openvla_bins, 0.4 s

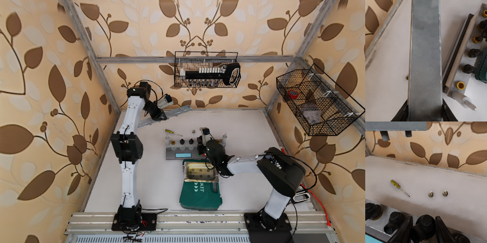R 103 96 901, -30 -49 82, 95 -25 20, 32. L -106 -29 908, 53 38 75, 42 66 -63, 38. Camera 879, -1 -67 -75

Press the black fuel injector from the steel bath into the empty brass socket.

128 134 135 128 129 129 1 128 128 128 128 128 128 0
